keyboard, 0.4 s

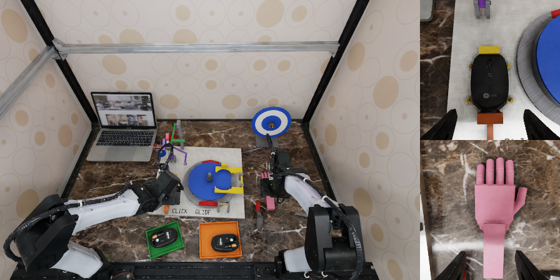R 246 821 422, 1 96 28, 100 1 -6, 59. L -170 816 418, 4 82 57, 100 0 -7, 82. Camera 879, 0 76 65, 100 0 0

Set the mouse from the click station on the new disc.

-
